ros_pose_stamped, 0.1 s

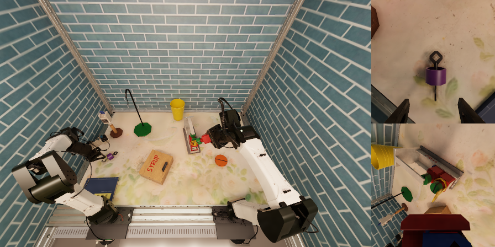R 316 -191 243, 49 34 -80, -67 -44 -59, 46. L 301 444 90, 25 -24 -94, -72 -69 -2, 63. Camera -58 -60 801, 64 -1 -77, -1 -100 1
right_pose: {position: {x: 0.3164, y: -0.1914, z: 0.2425}, orientation: {x: -0.836, y: 0.450, z: -0.140, w: 0.280}}
right_gripper: {position: 0.0459}
left_pose: {position: {x: 0.3010, y: 0.4442, z: 0.0900}, orientation: {x: 0.904, y: -0.390, z: 0.164, w: 0.061}}
left_gripper: {position: 0.0626}

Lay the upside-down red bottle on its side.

right_pose: {position: {x: 0.2908, y: -0.2207, z: 0.2406}, orientation: {x: -0.773, y: 0.550, z: -0.108, w: 0.298}}
right_gripper: {position: 0.0347}
left_pose: {position: {x: 0.2980, y: 0.4412, z: 0.0872}, orientation: {x: 0.903, y: -0.393, z: 0.157, w: 0.072}}
left_gripper: {position: 0.0620}
